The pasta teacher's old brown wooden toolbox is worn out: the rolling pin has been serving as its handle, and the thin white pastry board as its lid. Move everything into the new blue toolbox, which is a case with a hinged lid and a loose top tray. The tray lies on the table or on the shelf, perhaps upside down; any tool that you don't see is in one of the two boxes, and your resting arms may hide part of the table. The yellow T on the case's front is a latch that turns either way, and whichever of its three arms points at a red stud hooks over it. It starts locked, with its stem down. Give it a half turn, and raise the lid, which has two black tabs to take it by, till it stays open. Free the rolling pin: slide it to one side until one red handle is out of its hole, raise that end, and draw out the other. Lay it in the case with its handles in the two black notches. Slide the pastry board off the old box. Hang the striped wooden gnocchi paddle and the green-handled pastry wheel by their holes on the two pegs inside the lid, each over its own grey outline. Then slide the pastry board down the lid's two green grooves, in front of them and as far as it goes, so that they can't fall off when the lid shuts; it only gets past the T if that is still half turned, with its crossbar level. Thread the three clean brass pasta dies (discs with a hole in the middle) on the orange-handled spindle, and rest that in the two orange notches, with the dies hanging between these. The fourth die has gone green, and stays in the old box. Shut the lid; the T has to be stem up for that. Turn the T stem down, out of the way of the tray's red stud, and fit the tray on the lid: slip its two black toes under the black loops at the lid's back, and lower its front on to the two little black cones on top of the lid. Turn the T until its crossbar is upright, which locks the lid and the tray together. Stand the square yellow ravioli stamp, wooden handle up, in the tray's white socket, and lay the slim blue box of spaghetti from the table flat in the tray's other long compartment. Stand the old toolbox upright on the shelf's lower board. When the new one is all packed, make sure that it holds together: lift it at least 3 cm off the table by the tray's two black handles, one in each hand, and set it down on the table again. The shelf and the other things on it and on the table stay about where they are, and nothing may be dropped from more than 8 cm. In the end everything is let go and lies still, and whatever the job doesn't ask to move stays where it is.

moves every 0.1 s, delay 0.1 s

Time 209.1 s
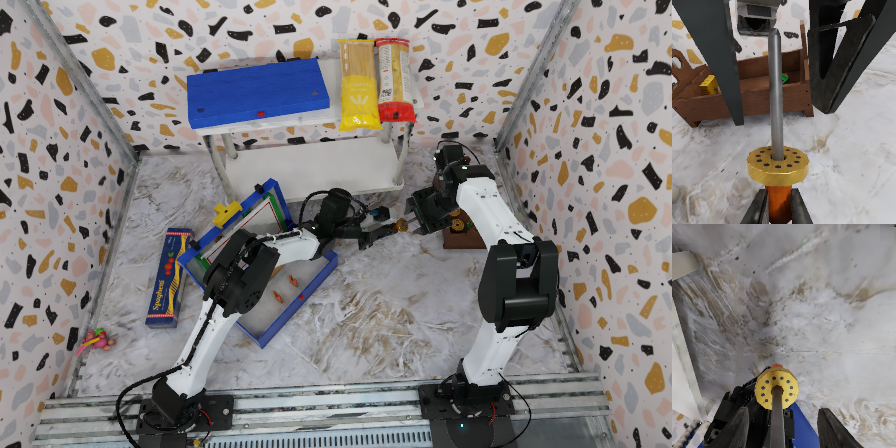C557 R548706382465592514539528412047 L540718387595527515510519402015

R517460490501500499500 L501497500
R521453489501501498500 L501497500
R530454494501505493500 L501497500
R537457499500508489500 L500497500
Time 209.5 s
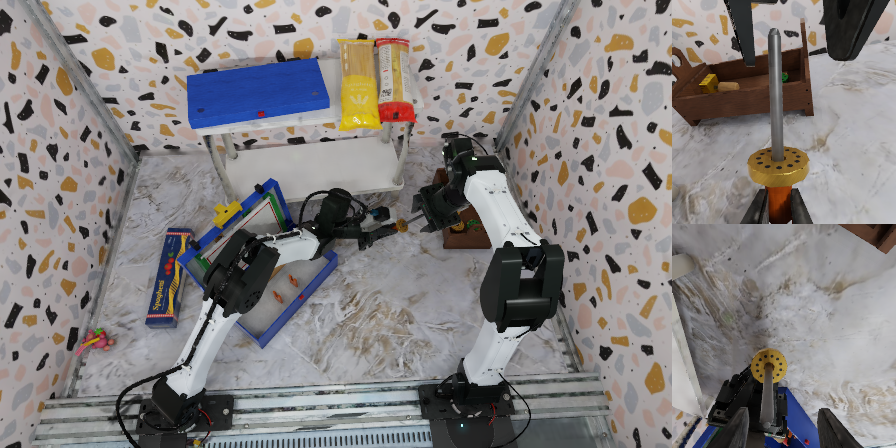C557 R552697381466593513537526411047 L540718387595527515510519402015

R531469499500507490500 L500497500
R534485507497510488500 L500498500
R536501514494512487500 L500497500
R534504518495511488500 L500497500
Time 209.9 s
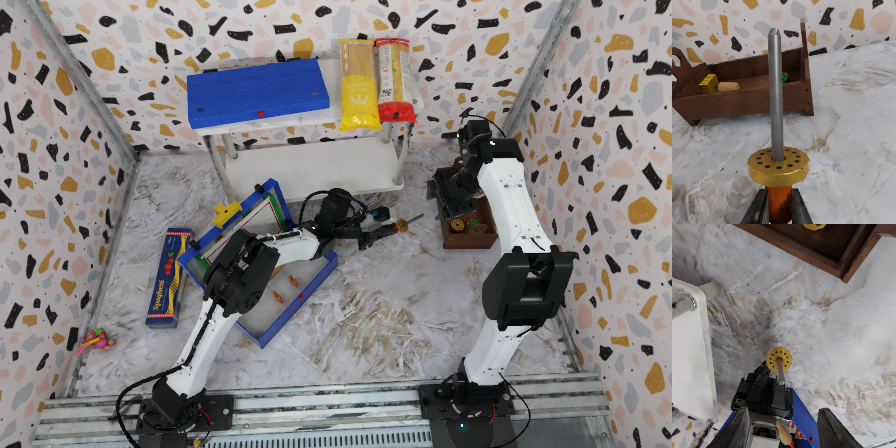C557 R559689384475595516534524409047 L540718387595527515510519402015

R536509522496511488500 L501497500
R536511522496511488500 L500498500
R536512526497511487500 L500498500
R536518527496511488500 L500498500
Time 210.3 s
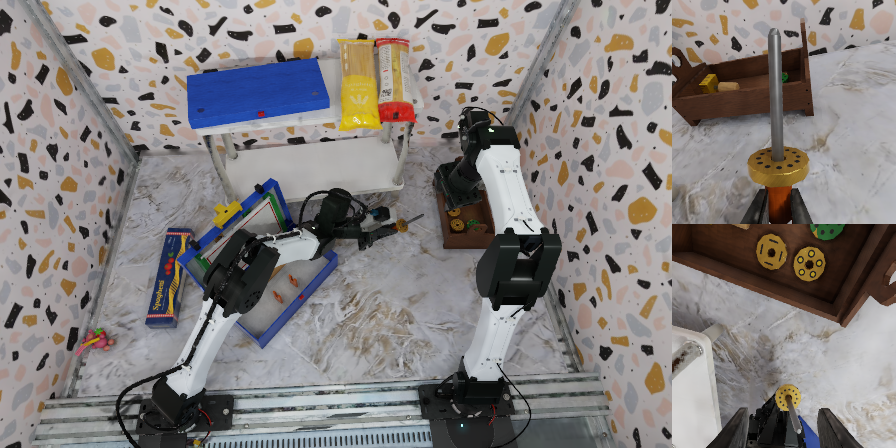C557 R568695394488598514527516405047 L540718387595527515510519402015

R535521526496510488500 L500498500
R534522524496510489500 L500498500
R534524522496509490500 L500498500
R532524519496508491500 L500498501
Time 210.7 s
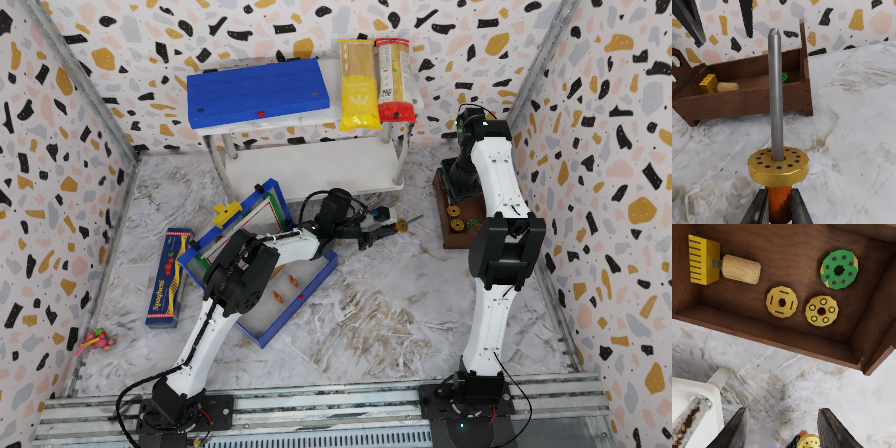C557 R574702402497599510522511403047 L541718387595527515510518402015

R529522517496507492500
R523513509497506493500
R519511505498505494500
R517509501498504495500
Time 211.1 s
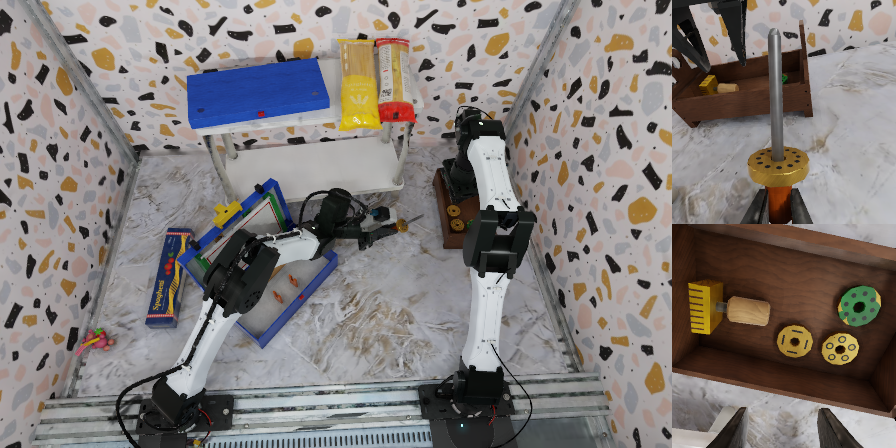C557 R579710408502600507518507402047 L541718387595527515510519402015

R517510503498504496500
R517513504498504496500
R516510504499503497500
R514507502499503497500
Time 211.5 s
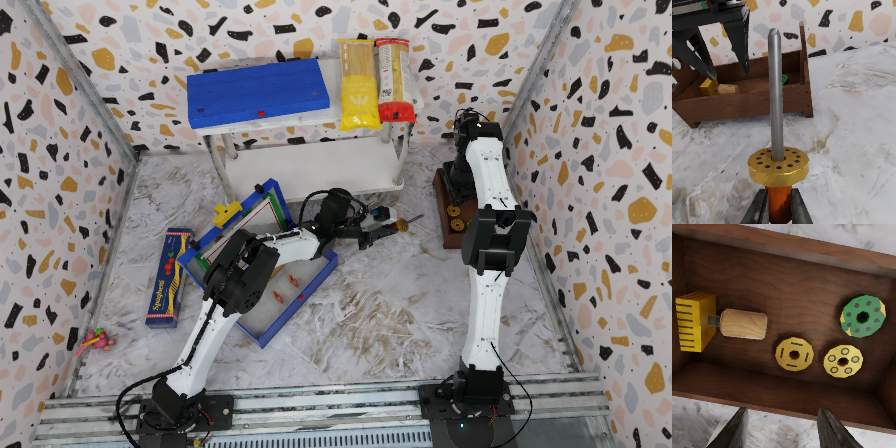C557 R580714409504600505517504401047 L541717387595526515510519402015

R513505502500503497500
R512507502499502497500
R512508502499502498500
R511509501499502498500
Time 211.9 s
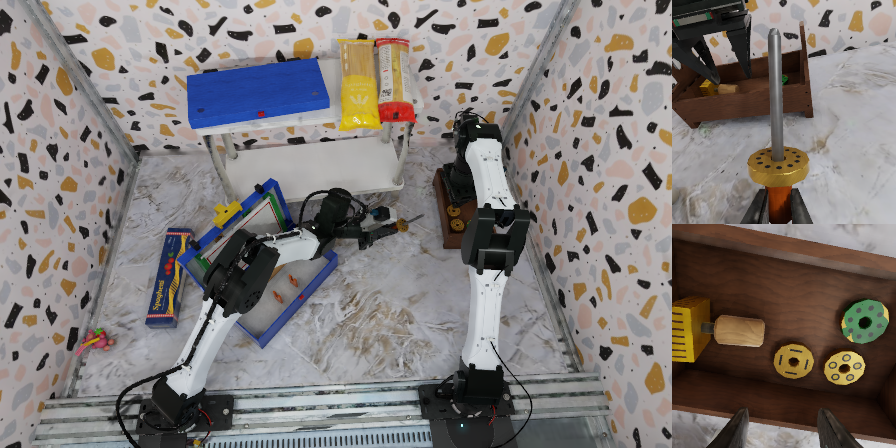C557 R581716409505600503516503401047 L541717387595526515510519402015

R511505501500502498500
R511502501500502498500
R511501500500502498500
R511500500500502498500
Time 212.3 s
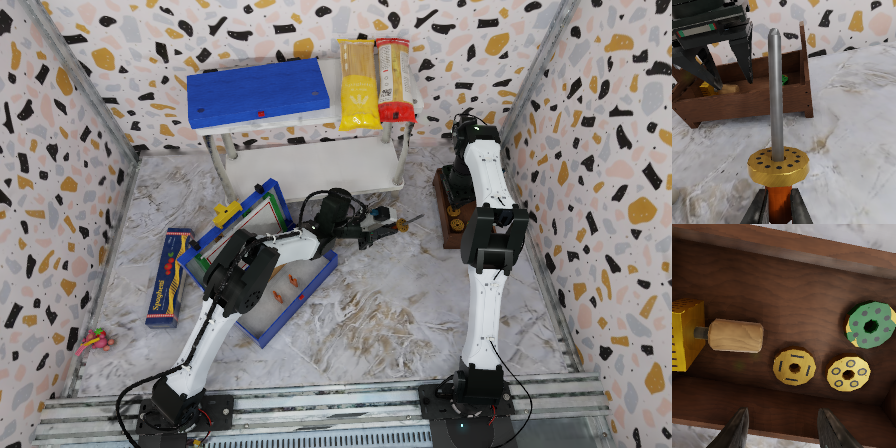C557 R581718409505600503516502401047 L541717387595526515510519402015

R511500500500502498500
R511500500500502498500
R510500500
R507500500
R503500501
hold
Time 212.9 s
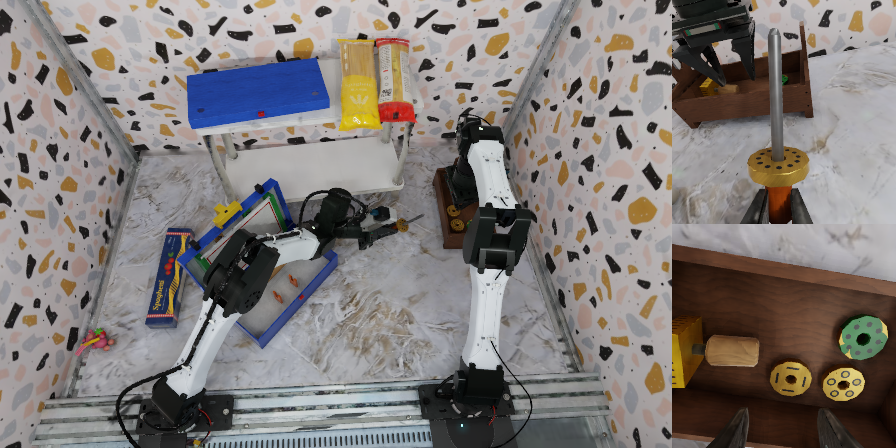C557 R584718409506600502514501401047 L541717387595526515510519402015

hold
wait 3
R499506501
R500513501499499500500
R500518500
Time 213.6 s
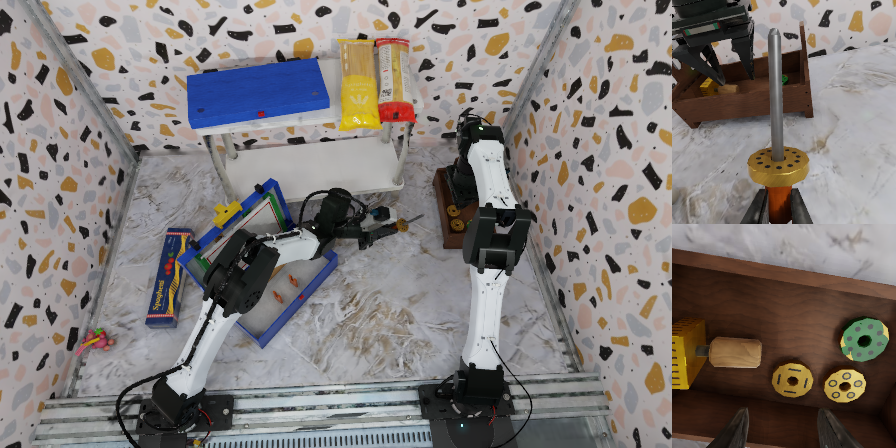C557 R584718409507600503514502401047 L541717387595526515510519402015

R500521498497499500500
R500518498
R500513499
R500512498
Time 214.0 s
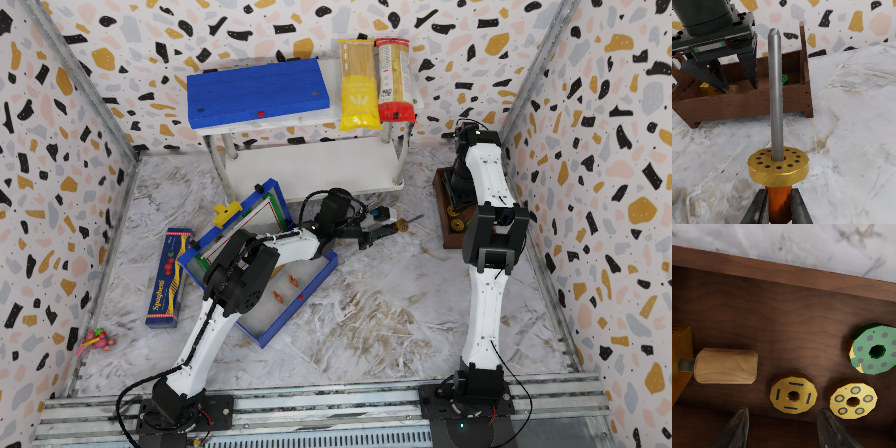C557 R584723409507600502514501401047 L541717387595526515510519402015

R500511498
R500508499499499500500
R500508499
R500509497
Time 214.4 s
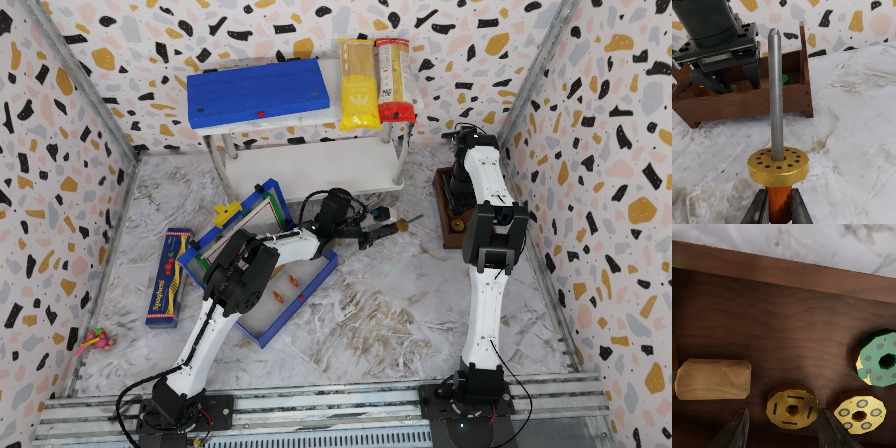C557 R584726409507600501514500401047 L541717387595526515510519402015

R499509497
R499507497
R499506497
R500506497
R500506497
R499506497
R499506497
R499506497
R499501495498499501500
R499496493497499501500
R499490493497499501500
R499485493497499501500
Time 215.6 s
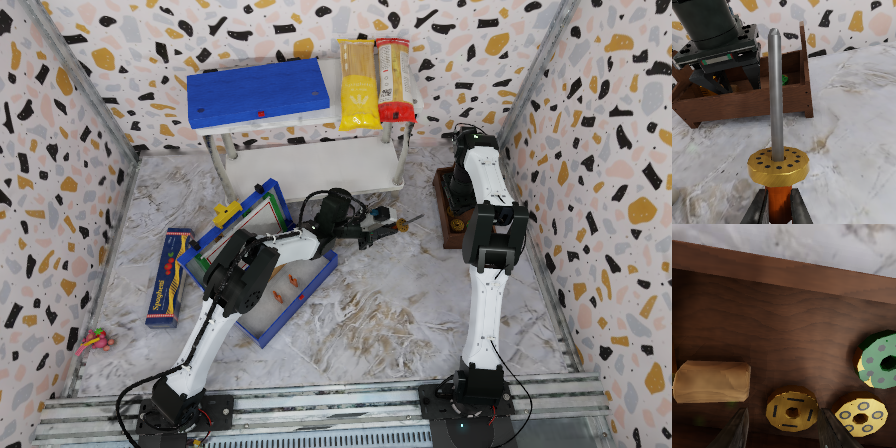C557 R584726409507600500514500401047 L541717387595526515510519402015

R499484496
R499485497499499501500
R499492495
R499498492497499501500
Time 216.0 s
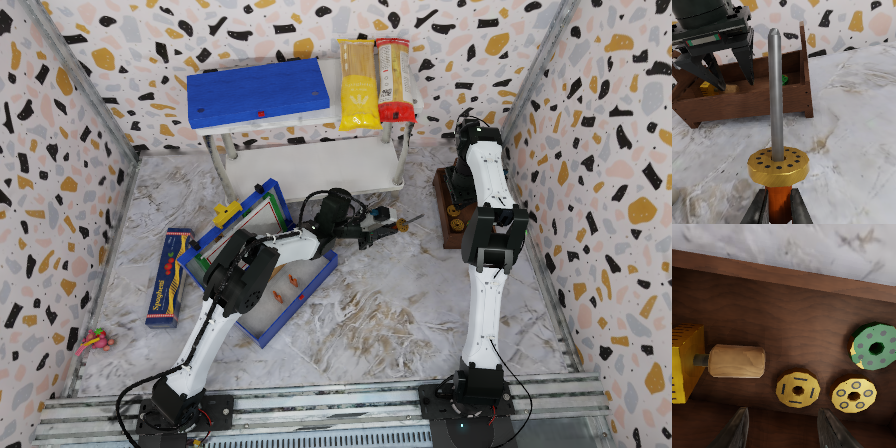C557 R584720410507600502514501401047 L541717387595526515510519402015

R499499494
R499499495
R499499496
R499499496
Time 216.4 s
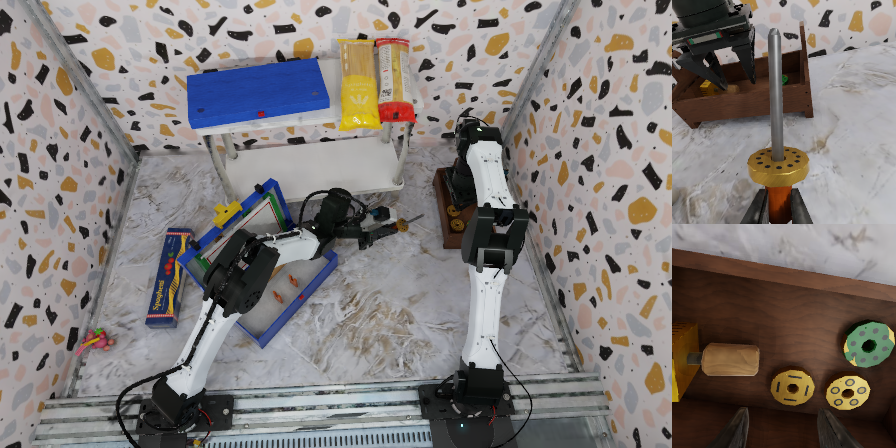C557 R584720409507600501514500401047 L541717387595526515510519402015

R499499497
R499499498
R499499498
hold
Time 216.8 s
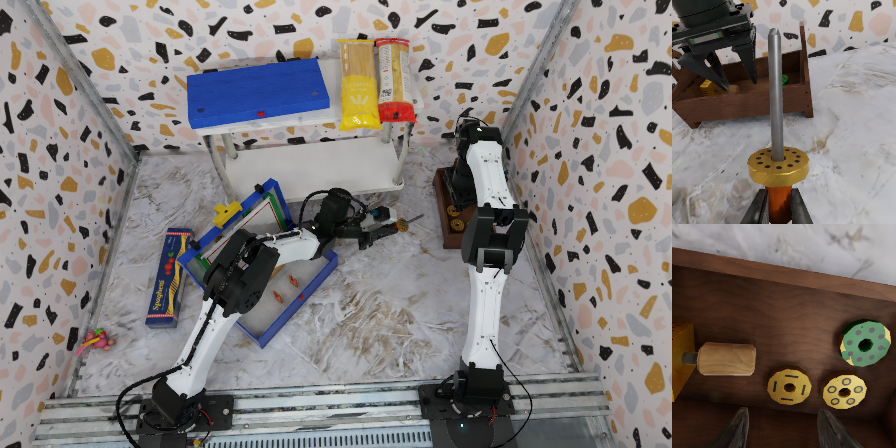C557 R584720408507600500515499401047 L541717387595526515510519402015

hold
hold
R500505502501500500500
R500510503502501500500
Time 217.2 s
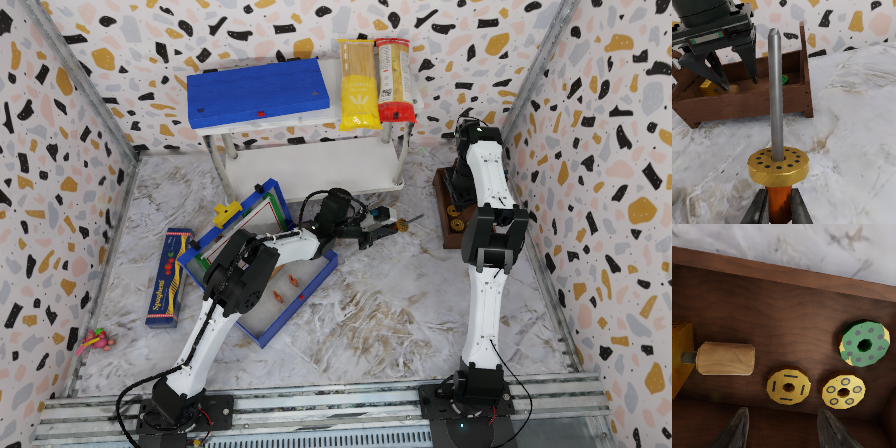C557 R584721408507600499515498401047 L541717387595526515510519402015

R500509505503501500500
R500505506504501500500
R500498507506501500500
R500497505505501500500
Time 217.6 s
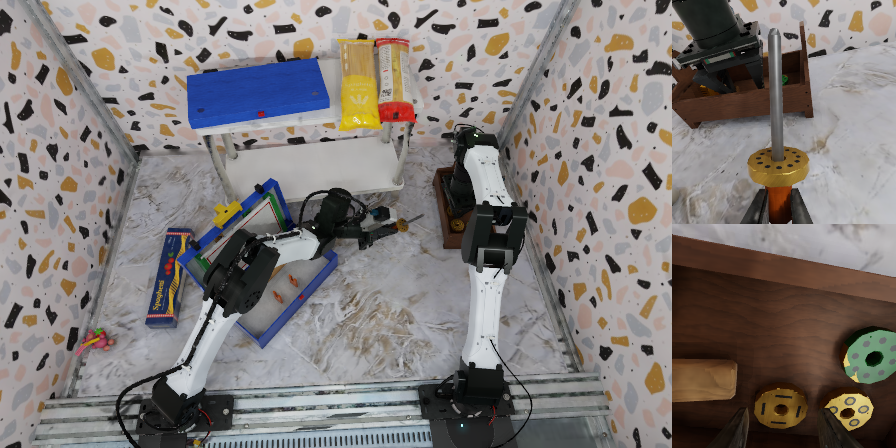C557 R584727407506600496515495401047 L541717387595526515510519402015

R500495505505501500500
R500495505505501500500
R500495505504501500500
R500498504504501500500
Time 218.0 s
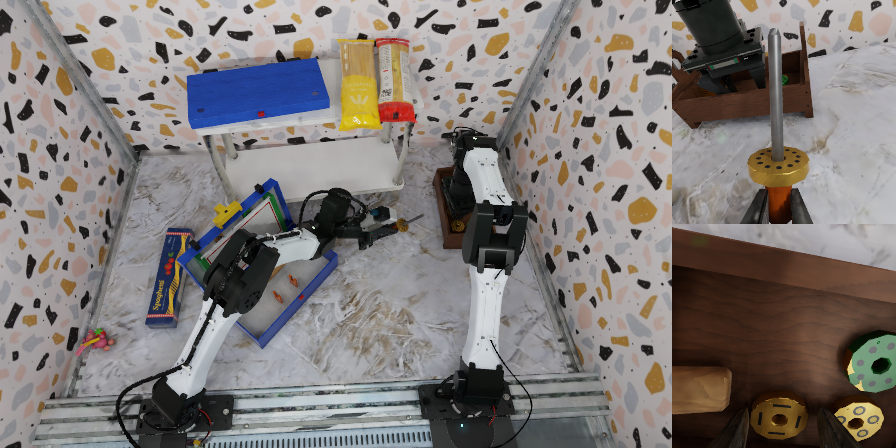C557 R584728407507600497515496401047 L541717387595526515510519402015

R500500503503501500500
R500501503
R500500503
R500500503
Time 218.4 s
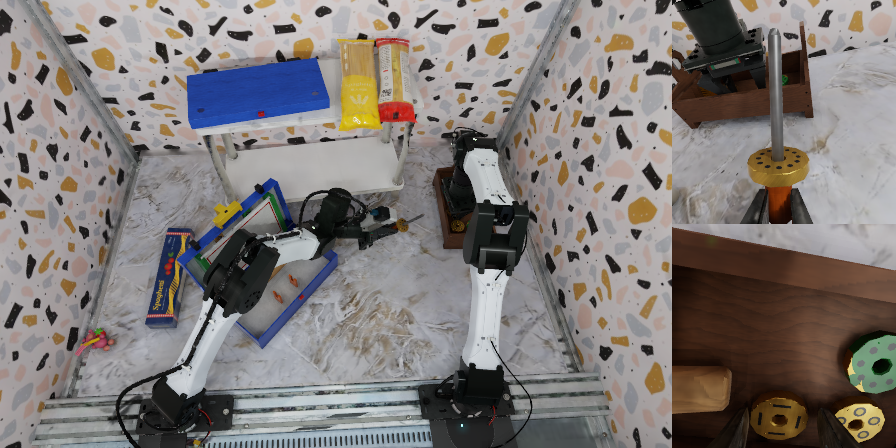C557 R584728407507600498515497401047 L541717387595526515510519402015

R500500503
R500500503
R500500504
R500500503
R500500503
R500500503
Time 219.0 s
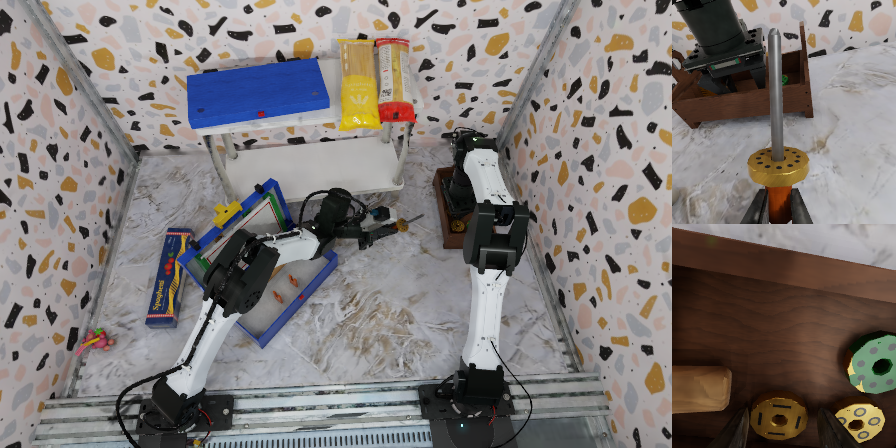C557 R584728407507600498515497401047 L541717387595526515510519402015

R500500503
R500500502
hold
hold
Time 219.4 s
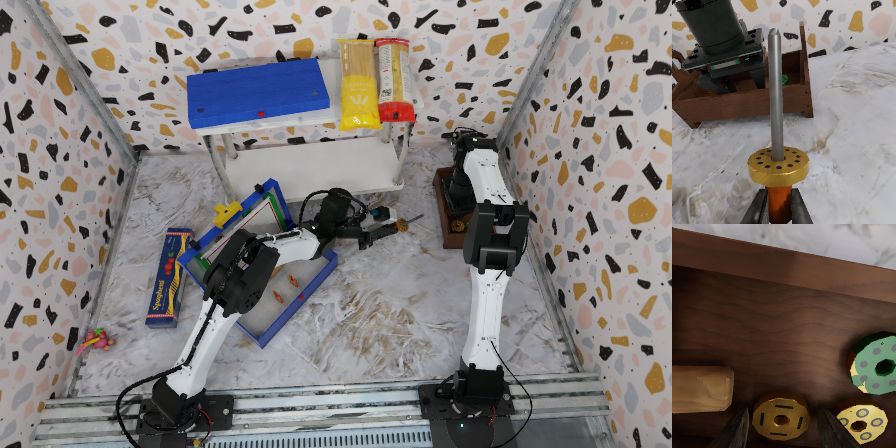C557 R584728407507600500515499401047 L541717387595526515510519402015

hold
hold
R500500501500500500460
R500500501500500500460
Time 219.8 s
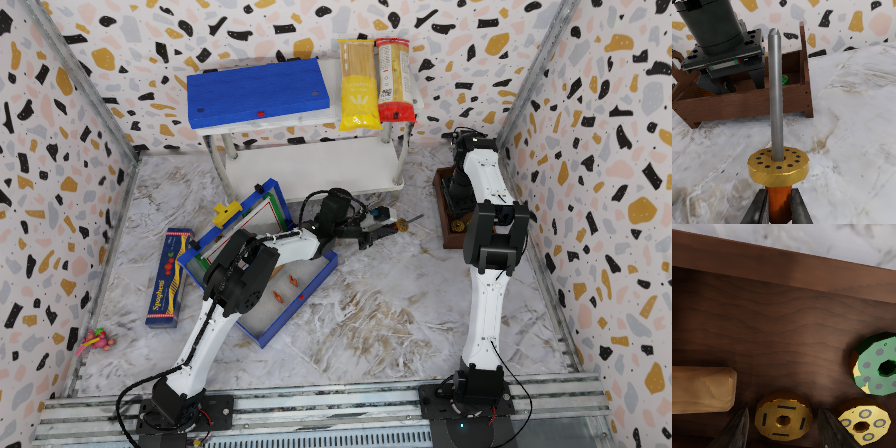C557 R584728408506600500515499401041 L541717387595526515510519402015

R500500501500500500465
R500500501500500500464
R500500500499500500464
R500500498
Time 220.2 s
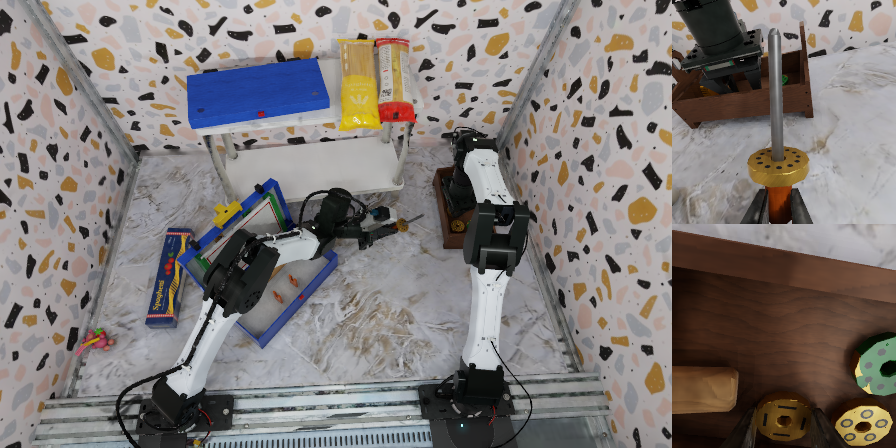C557 R584728408506600500515499401036 L541717387595526515510519402015

R499494497498500500490
R499489496
R500483496
R500481495
R499476495499500500490
R498472494500499500490
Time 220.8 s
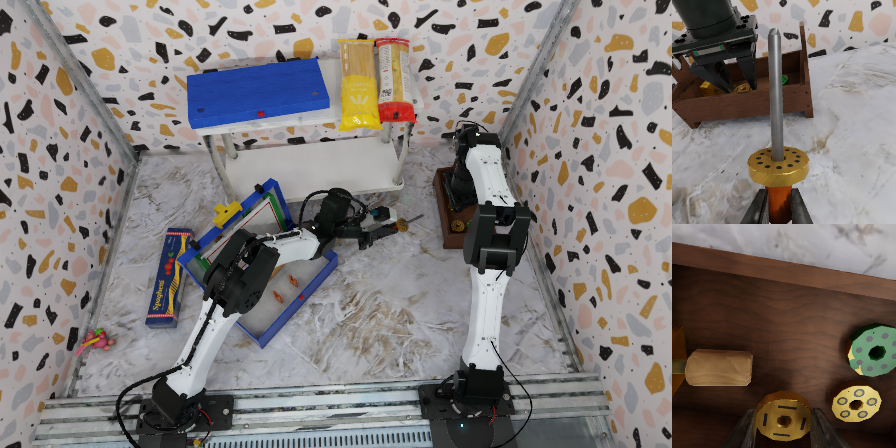C557 R584721409506600503514502401036 L541717387595526515510519402015

R493470491501499504490
R488463489503498507490
R479452479505497514490
R472439469507496519490
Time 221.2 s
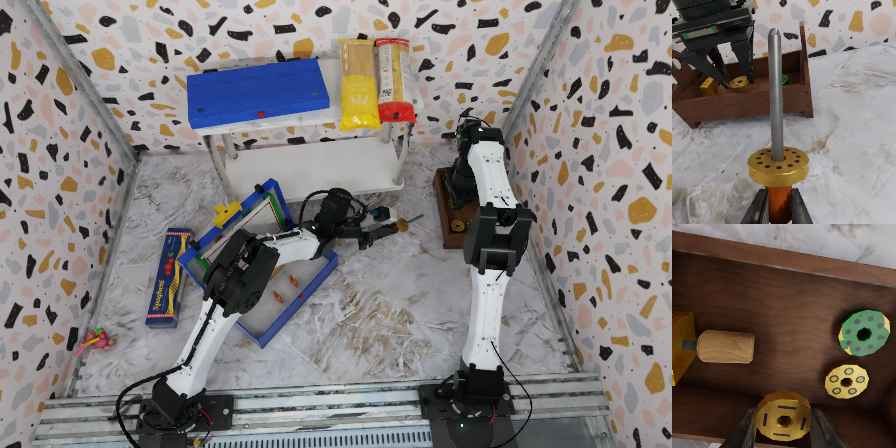C557 R581717407500600503514503401036 L541717387595526515510519402015

R468434462507495524490
R466435462508493526490
R464446465507493526490
R462455465506492526490
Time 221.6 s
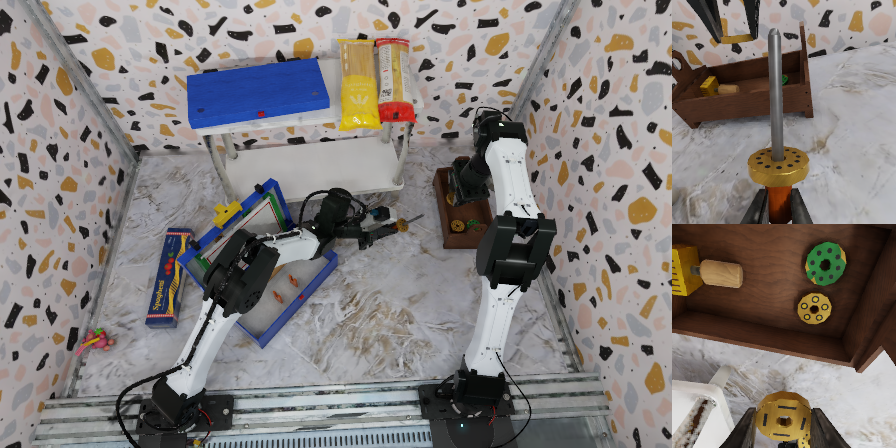C557 R575700398481598509514512402036 L541717387595526515510519402015

R460465468507493524490
R462470472507493522490
R471476482507495516490
R475483491508495512490
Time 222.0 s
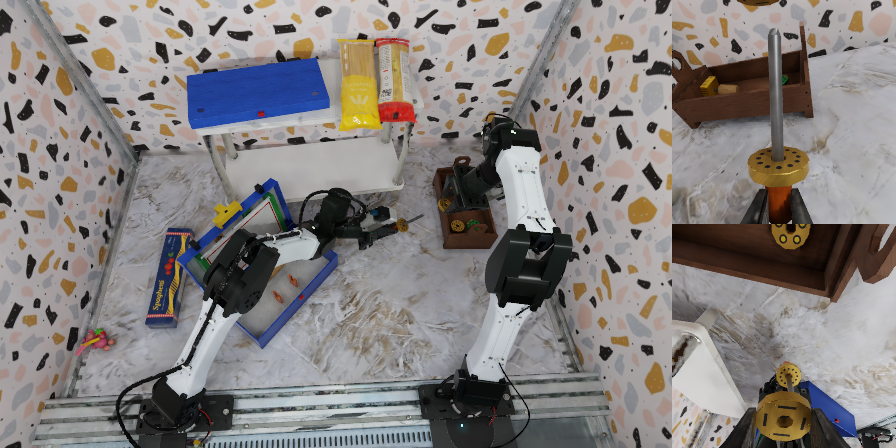C557 R566692387459591509514516402036 L541717387595526515510519402015

R478491493507496509490
R482494493506496506490
R485495497505497504490
R485495500505497502490
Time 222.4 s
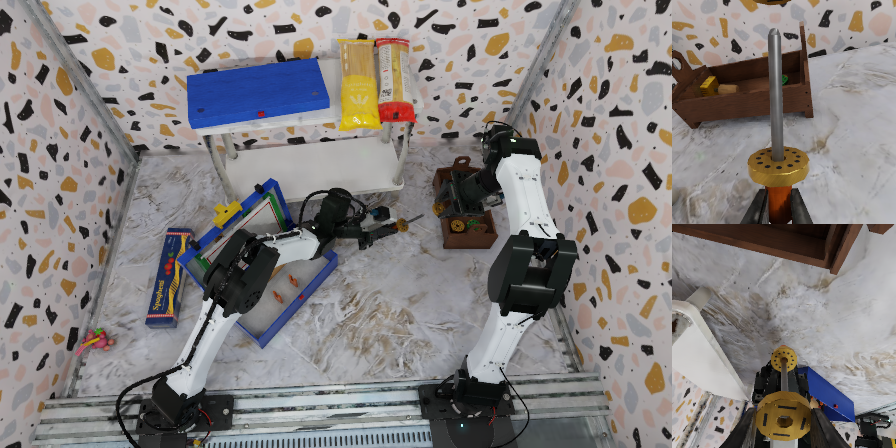C557 R562692385452587511513519403036 L541717387595526515510519402015

R486497499504497502490
R487496498503498502490
R489495498503498501490
R489494498504498501490
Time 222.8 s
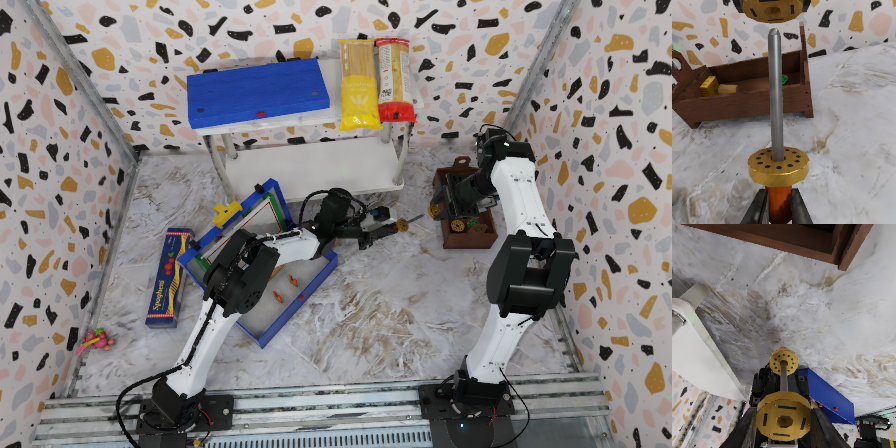C557 R560695385452587511514520403036 L541717387595526515510519402015

R488495497503498501490
R488496497503498501490
R490493498503498501490
R492491498503498501490
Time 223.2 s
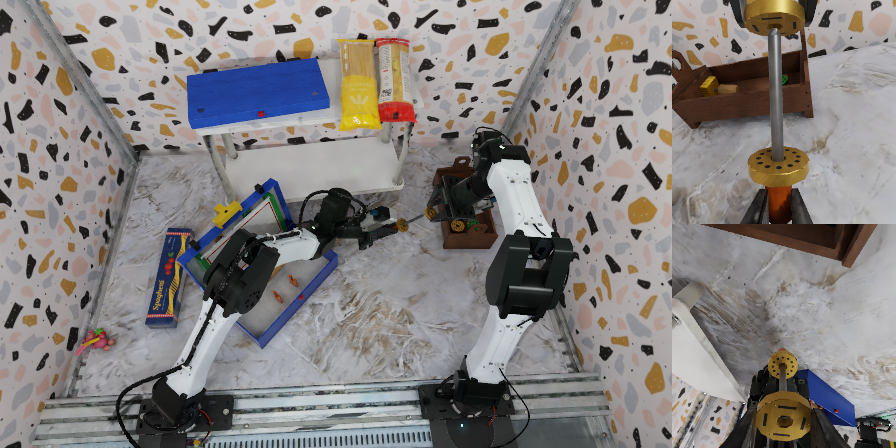C557 R558697385452587510515520403036 L541717387595526515510519402015

R493489498503499501490
R493489497503499501490
R493489497503498501490
R493490496503498501490
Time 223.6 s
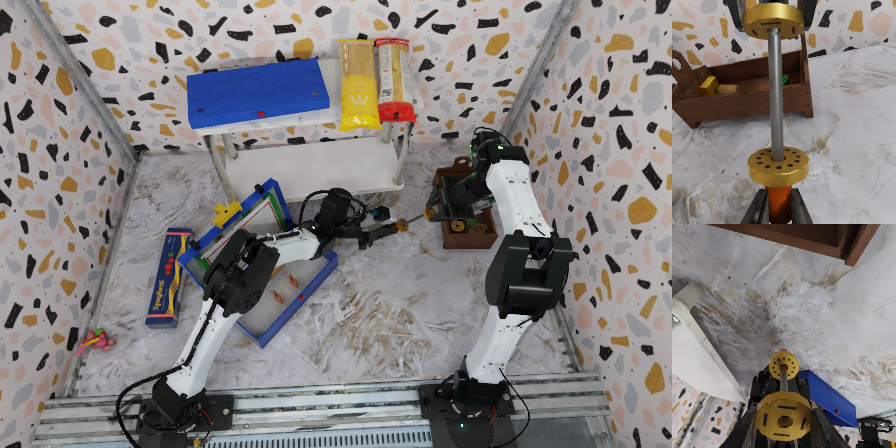C557 R558697385452587511514520403036 L541717387595526515510519402015

R494491497503498501490
R496494498
R498498499
hold
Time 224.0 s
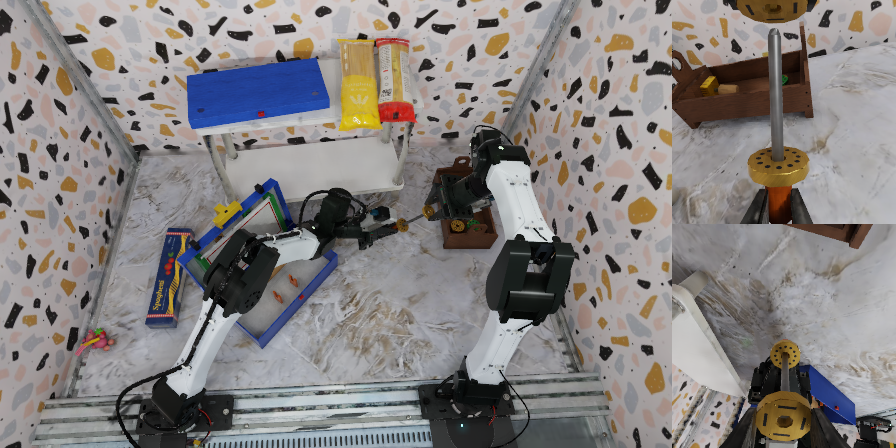C557 R556694384451586513515523404036 L541717387595526515510519402015

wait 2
R497503499498499501490
R495504499498499501490
R495504499
R497504499
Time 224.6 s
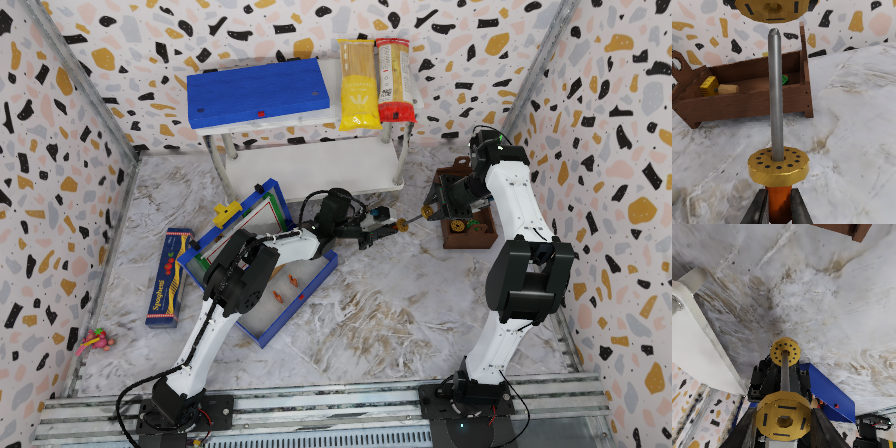C557 R555694384450586512516523404036 L541717387595526515510519402015

R499504499
R501504500
R501504500
R501504500
R501504500
R501504500
R501504500
R500504500
R501503500
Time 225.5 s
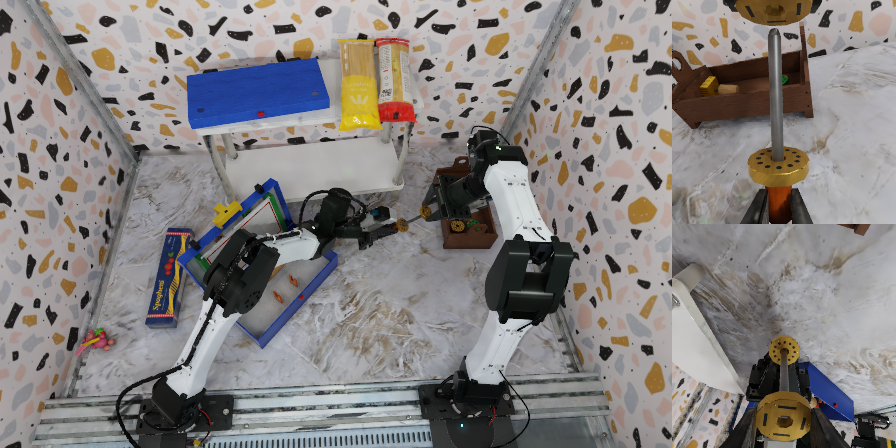C557 R555694384450586511516522404036 L541717387595526515510519402015

R501502500
hold
hold
hold
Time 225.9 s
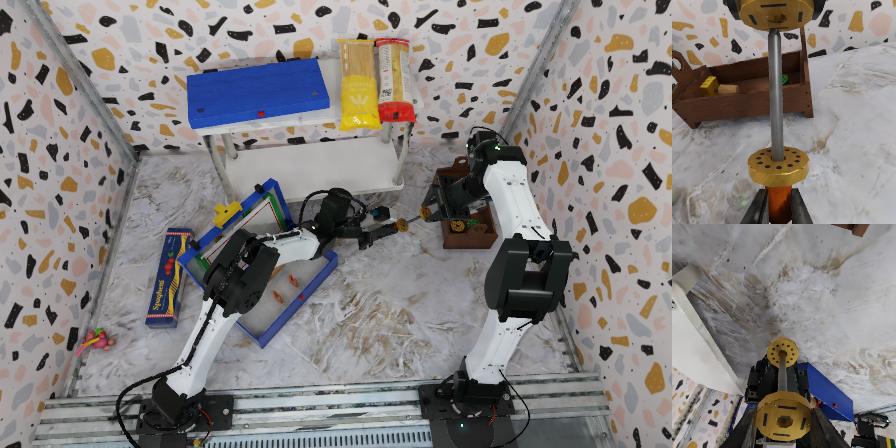C557 R555695383450586511516521404036 L541717387595526515510519402015

R499501501
R499503503
R498504503
R498505504
R495507505502501500490
R493509506
R491511506
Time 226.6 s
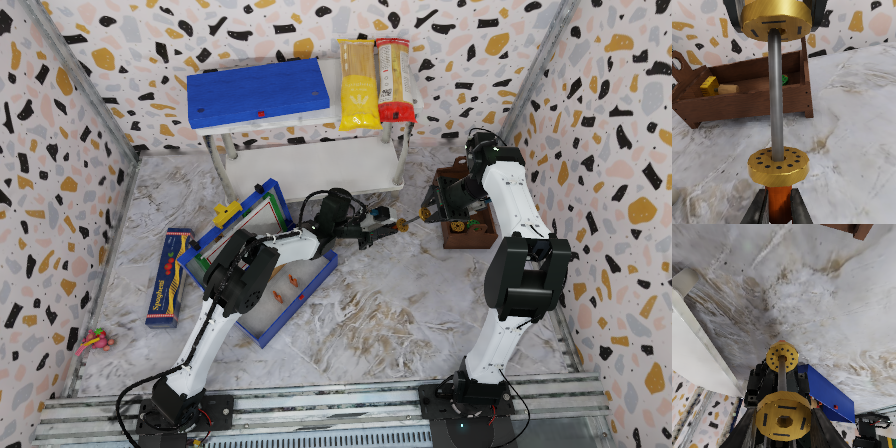C557 R554698384449586510515520403036 L541718387595527515510519402015

R491510506
R491510506
R491510506
R492510505
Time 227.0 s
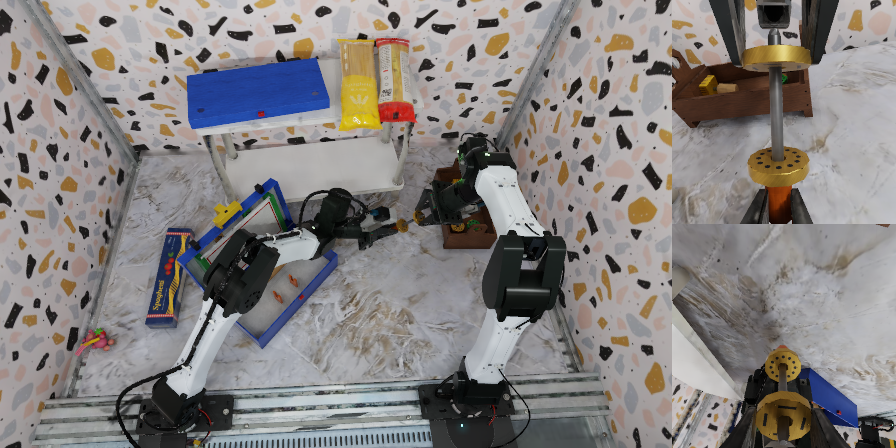C557 R552701384449585510515520403036 L541718387595527514510519402015

R493508505
R494507505
R495506504501500499490
R495507503
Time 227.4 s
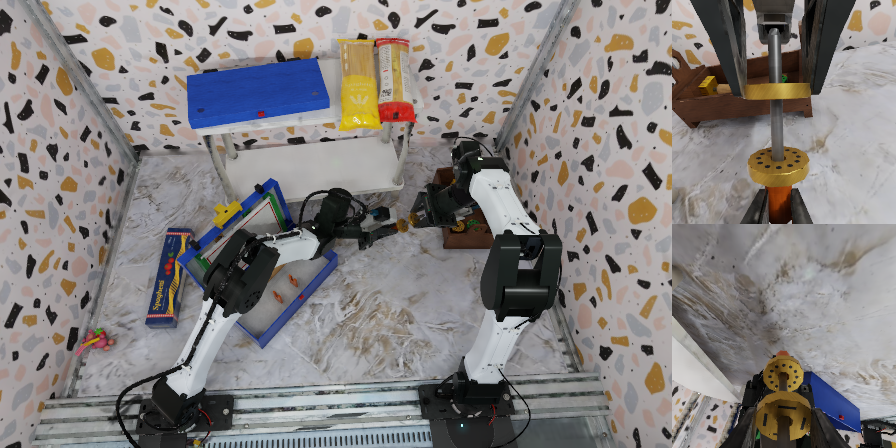C557 R549704385449585510515521403036 L541718387595527514510519402015

R495508503
R496507503
R497505502
R498503502
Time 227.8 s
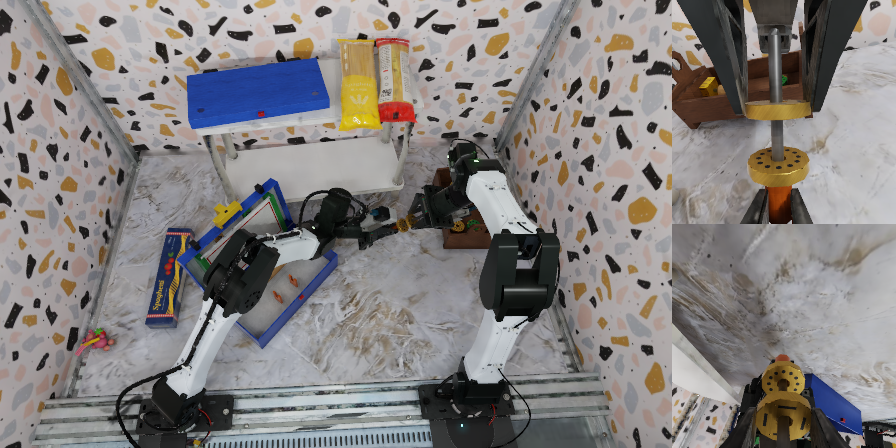C557 R548705385449585510515521403036 L541717387595526514510519402015

R499502502
R499501502
R499501502
hold
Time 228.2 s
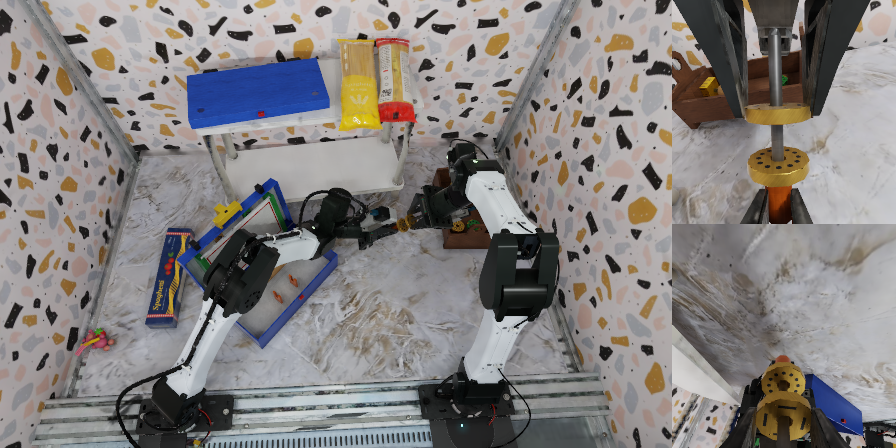C557 R548706385449585511515521403036 L541717387595526515510519402015

hold
hold
hold
hold
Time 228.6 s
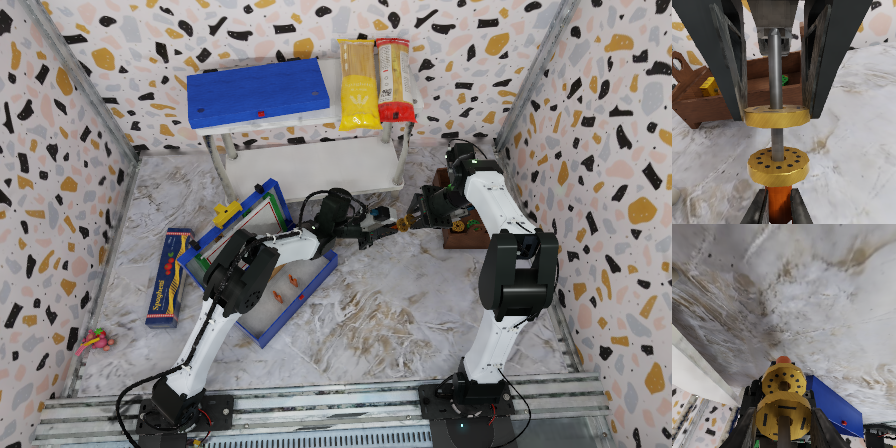C557 R548706385449586511515521403036 L541717387595526515510519402015

hold
R505494495498499500514
R509488491497498500511
R514479489497498500510
R516472489498498500500
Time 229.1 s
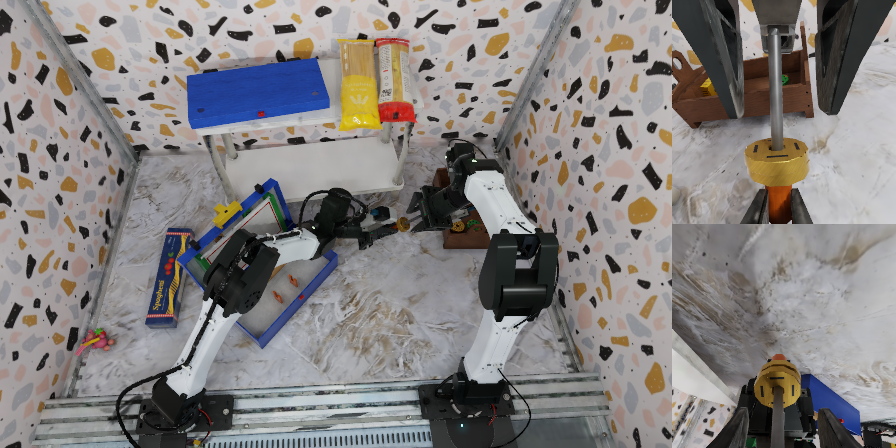C557 R548704384450586508516519403047 L541717387595526515510519402015

R524467491500498499500
R528463492501498498500
R536474497503498491500
R543487501504499485500
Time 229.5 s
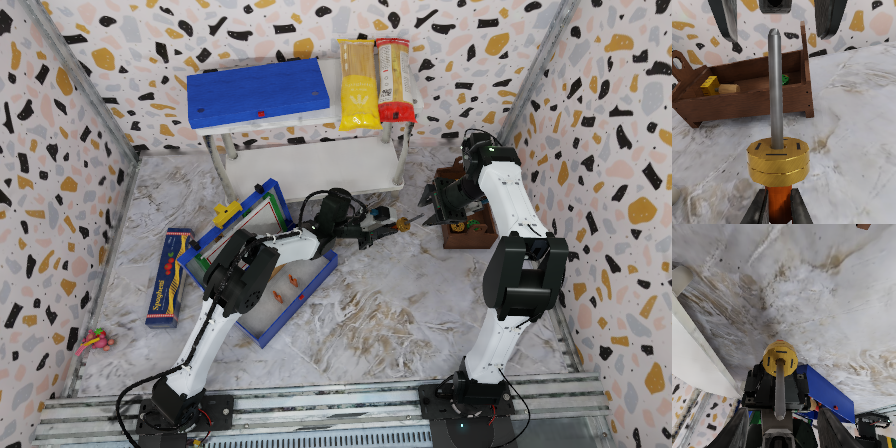C557 R555696384451586510516520403047 L541717387595526515510519402015

R540500501503498484500
R539509509501499480500
R539514518500500476500
R537521524496499474500
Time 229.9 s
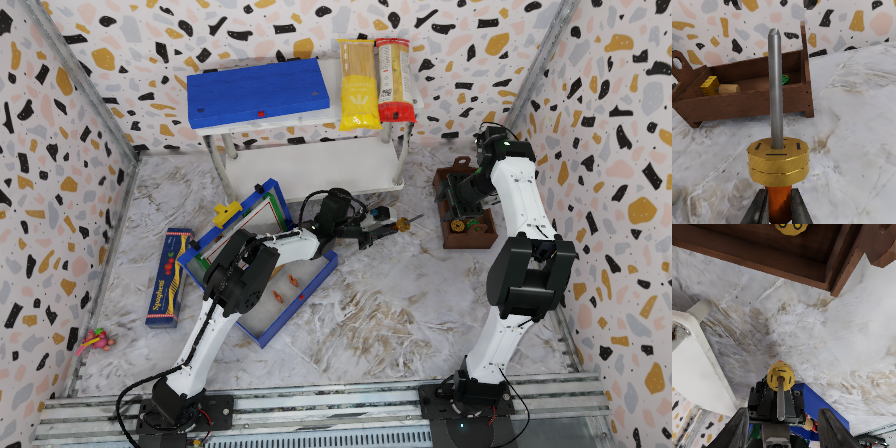C557 R566697387466593512519520404047 L541717387595526515510519402015

R537526524493499473500
R536528519491498476500
R535527511489498480500
R534521504490498484500
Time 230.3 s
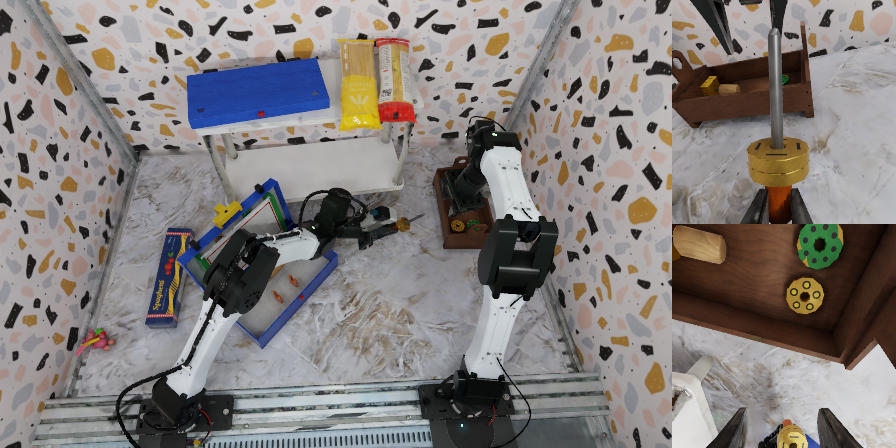C557 R573706395485599507522510403047 L541717387595526515510519402015

R530516500492498488500
R526512497494498491500
R524509497496499493500
R522508498497499494500
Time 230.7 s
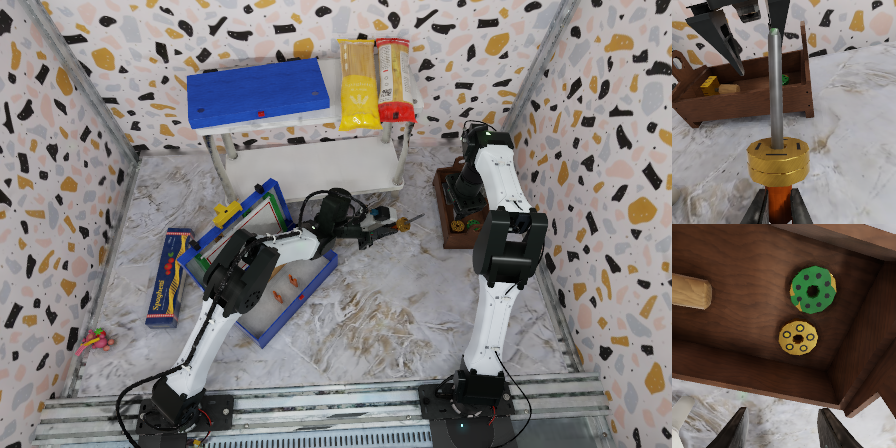C557 R579713396495600499524500403047 L541717387595526515510519402015

R518505499498499495500
R514505499498499496500
R511506499499499497500
R510508499
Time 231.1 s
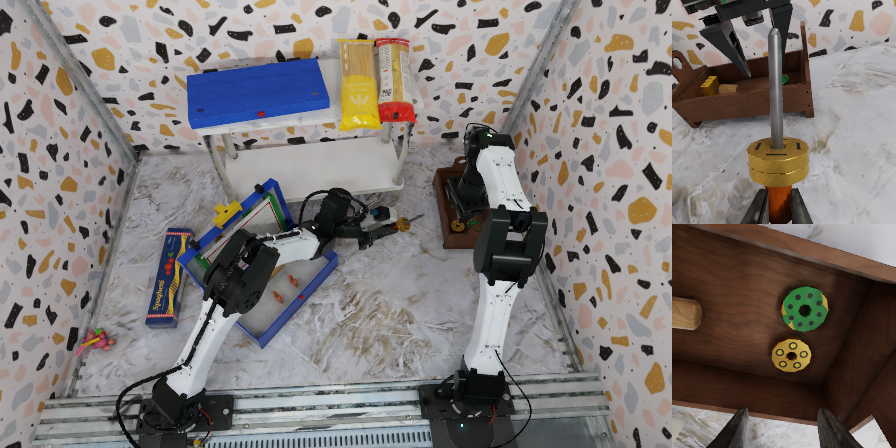C557 R581715396498600497524498403047 L541717387595526515510519402015

R510510499
R510510498
R510505499
R510503499
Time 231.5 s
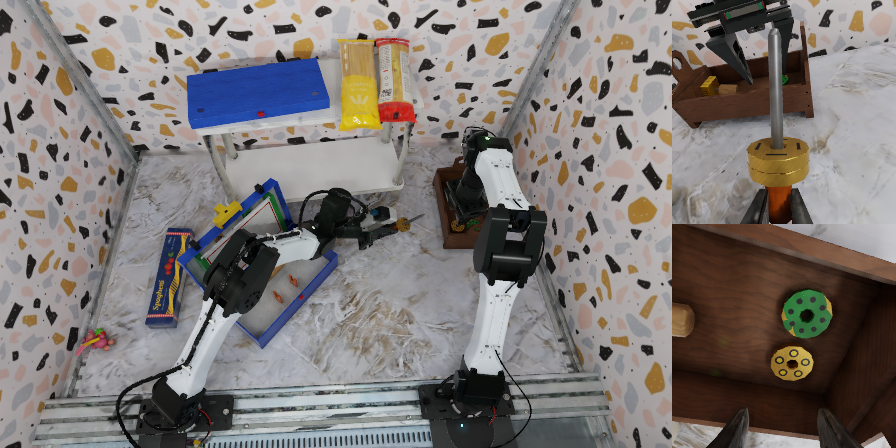C557 R581718396498600497524497403047 L541717387595526515510519402015

R510500499
R510500498
R510500497
R510500497
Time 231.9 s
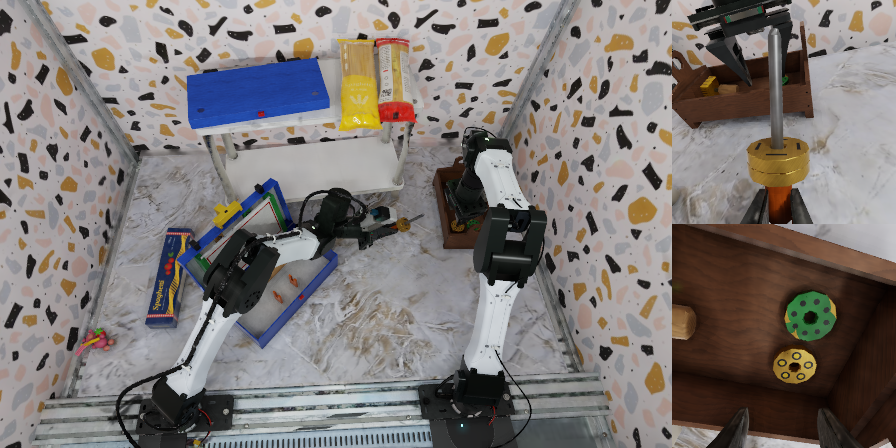C557 R582718397498600498524498403047 L541717387595526515510519402015

R509500497
R505500498
R501500498
hold
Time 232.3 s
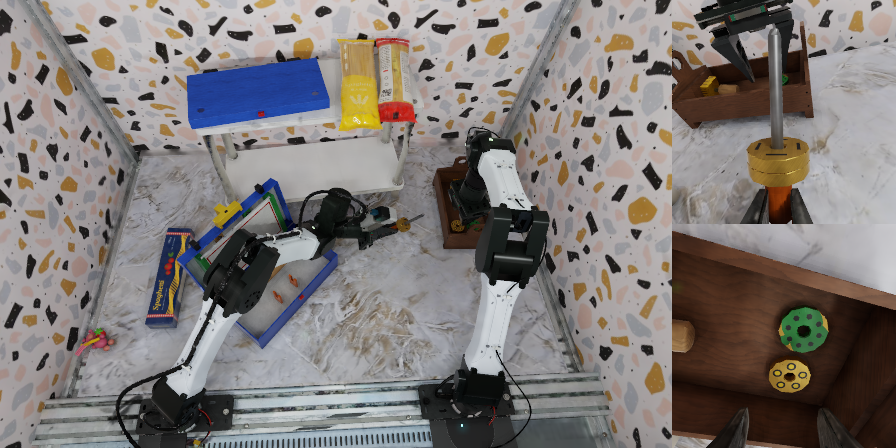C557 R584718396500600497524498403047 L541717387595526515510519402015

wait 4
R500506501
R501512502501500500500
R501512503
R500513503
